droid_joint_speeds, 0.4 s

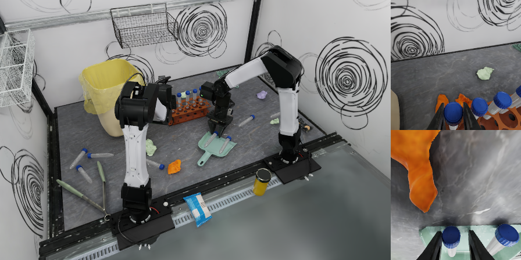R joints 32 106 64 -50 -15 89, 240 -103 21, -16 21 -96, -84 -54 2, 30. L joints -32 114 55 41 -16 -4, 469 58 117, 92 -27 -29, -28 -96 -1, 20. Camera -439 297 792, 66 -29 -69, -40 -92 0

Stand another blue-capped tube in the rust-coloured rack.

[0.00, 0.00, 0.00, -0.01, 0.00, 0.00, 0.70, 0.00, 0.05, 0.01, -0.01, 0.00, -0.01, 0.90]
